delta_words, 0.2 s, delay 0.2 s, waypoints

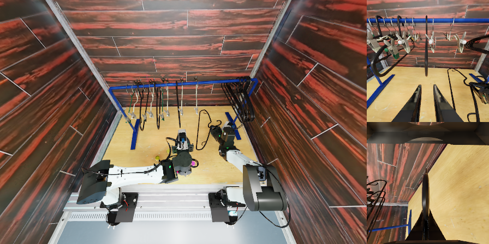R 198 637 459, -25 31 92, 50 85 -15, 4. L -13 501 313, -10 0 100, 100 0 10, 22. Camera 796, 0 79 62, 100 0 0

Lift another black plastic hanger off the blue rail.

R left 4 up 4 near 4 tipaway 1 ccw 1 tipright 1 close 4 L left 2 up 3 tipleft 1 open 1
